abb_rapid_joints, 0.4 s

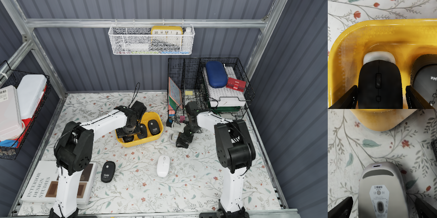R joints 14 114 75 -38 -18 -54, 382 -157 33, 12 35 -93, 94 -35 -2, 88. L joints -32 125 95 -52 -22 -46, 412 119 50, 31 22 -93, 32 -94 -12, 70. Camera -118 -50 886, 63 -2 -77, -2 -100 1
T_ROB_R: MoveAbsJ [13.5,114.0,74.7,-38.1,-17.9,-54.0], vmax, fine, tool0;
T_ROB_R: g_MoveTo 88.5;
T_ROB_L: MoveAbsJ [-31.9,124.6,95.4,-51.8,-21.6,-46.3], vmax, fine, tool0;
T_ROB_L: g_MoveTo 70.1;

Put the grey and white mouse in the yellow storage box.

T_ROB_R: MoveAbsJ [13.8,115.2,75.3,-37.9,-16.7,-53.4], vmax, fine, tool0;
T_ROB_R: g_MoveTo 42.6;
T_ROB_L: MoveAbsJ [-32.9,114.9,95.6,-60.5,-21.1,-45.1], vmax, fine, tool0;
T_ROB_L: g_MoveTo 82.4;
